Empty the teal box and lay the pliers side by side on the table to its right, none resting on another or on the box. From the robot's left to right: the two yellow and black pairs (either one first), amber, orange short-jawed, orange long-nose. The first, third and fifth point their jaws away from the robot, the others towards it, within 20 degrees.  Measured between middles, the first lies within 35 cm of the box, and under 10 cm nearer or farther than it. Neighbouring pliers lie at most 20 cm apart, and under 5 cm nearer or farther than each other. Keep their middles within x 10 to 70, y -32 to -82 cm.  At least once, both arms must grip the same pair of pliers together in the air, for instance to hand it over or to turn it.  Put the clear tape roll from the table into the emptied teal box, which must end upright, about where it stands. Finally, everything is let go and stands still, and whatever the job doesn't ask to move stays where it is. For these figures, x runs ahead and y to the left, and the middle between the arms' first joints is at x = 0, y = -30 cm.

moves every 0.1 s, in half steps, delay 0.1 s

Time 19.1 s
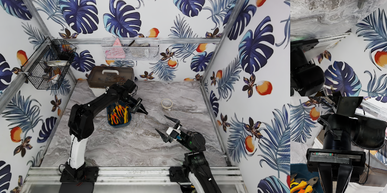C552 R520655331420486558556450566080 L506675355578552464560456566000

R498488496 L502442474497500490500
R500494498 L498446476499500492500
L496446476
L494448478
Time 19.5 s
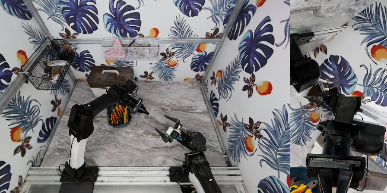C552 R520654330419485557556449566080 L507674354579548463558456568000

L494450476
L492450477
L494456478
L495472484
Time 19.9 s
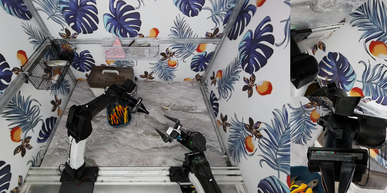C552 R520654330419486557556449566080 L507670353580547464557453567000

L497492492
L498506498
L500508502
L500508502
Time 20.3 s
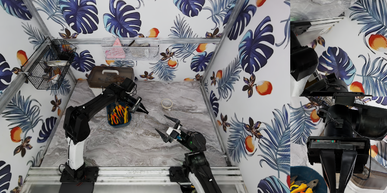C552 R520654330419486557556449566080 L506666351581547464557453567000

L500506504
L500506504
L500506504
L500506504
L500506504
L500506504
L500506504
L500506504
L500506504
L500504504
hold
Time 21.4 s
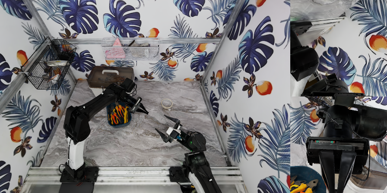C552 R520654330419486557556449566080 L506667351580547463558454568000

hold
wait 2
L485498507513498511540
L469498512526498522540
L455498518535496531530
